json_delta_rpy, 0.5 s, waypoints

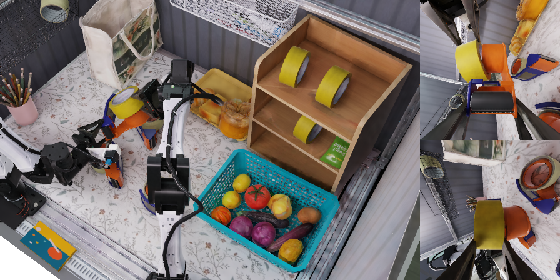R 360 63 241, -8 84 -54, 1 -54 -84, 42. L 261 126 166, 100 2 0, 0 -27 -96, 60. Camera -249 -593 1248, 49 33 -81, 55 -83 -1

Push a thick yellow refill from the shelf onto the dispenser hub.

{"right": {"position": {"x": 3.6, "y": -8.5, "z": -3.3}, "rotation": {"roll": 3.6, "pitch": -0.6, "yaw": 1.3}, "grip": 0.00}, "left": {"position": {"x": 0.0, "y": -0.4, "z": 0.2}, "rotation": {"roll": -0.1, "pitch": 0.0, "yaw": -0.1}, "grip": 0.21}}
